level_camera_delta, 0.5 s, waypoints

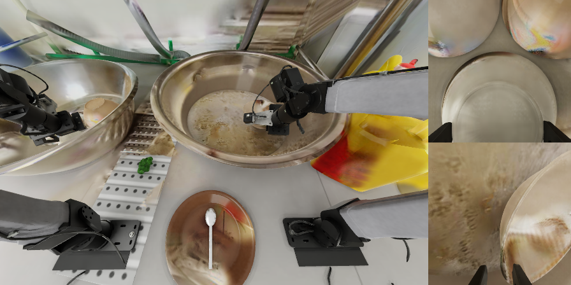R 221 378 365, 7 86 51, 8 -51 86, 26. L -527 377 320, -28 89 36, 82 2 57, 86. Camera 462, 0 80 60, 100 -1 0

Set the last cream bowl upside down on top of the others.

R493506506501497501499 L497503504503500500459
